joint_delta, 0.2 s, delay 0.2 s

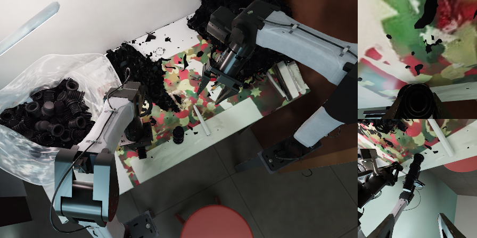R joints 19 99 84 -80 -45 57, 241 -99 180, -28 65 -71, -69 -65 -32, 59. L joints -33 114 77 -72 6 -17, 228 142 27, -33 8 -94, -26 -97 0, 37. Camera 51 91 798, 26 -13 -96, -45 -89 0

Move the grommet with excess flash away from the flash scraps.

R500500500500500500499 L498500498500498498520
